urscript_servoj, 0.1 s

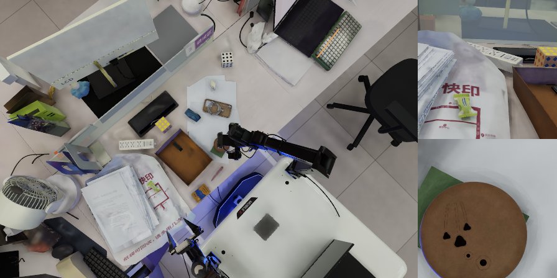R joints 18 88 59 -35 -7 -22, 328 -167 88, 32 26 -91, 66 -75 2, 87. L joints -3 1 1 -2 7 -3, 241 264 171, 98 -18 -5, -18 -98 6, 88. Camera 307 0 1279, 9 -10 -99, -73 -69 0
servoj([0.3171, 1.5388, 1.0221, -0.6152, -0.1273, -0.3785]) # right
rq_move(1) # right
servoj([-0.0478, 0.0196, 0.0238, -0.0270, 0.1260, -0.0543]) # left
rq_move(0) # left

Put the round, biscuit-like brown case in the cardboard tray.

servoj([0.2943, 1.5240, 0.9883, -0.6002, -0.1667, -0.4149]) # right
rq_move(0) # right
